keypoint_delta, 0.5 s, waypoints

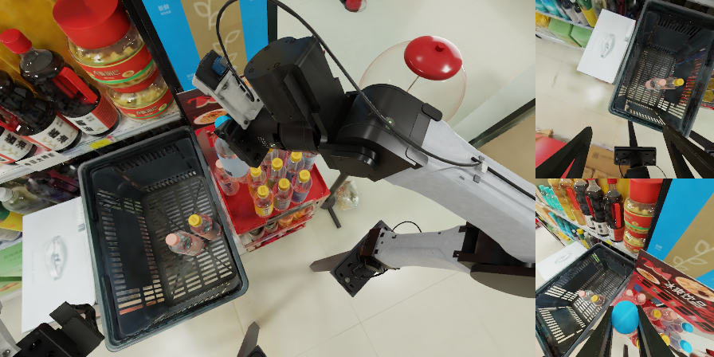R -71 350 230, -72 57 40, 48 -1 88, 29. L -298 406 -81, -30 90 32, 73 0 68, 92. Camera 830, 0 93 36, 100 0 0

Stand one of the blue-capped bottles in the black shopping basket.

R402478478485476482458477457 L500500500
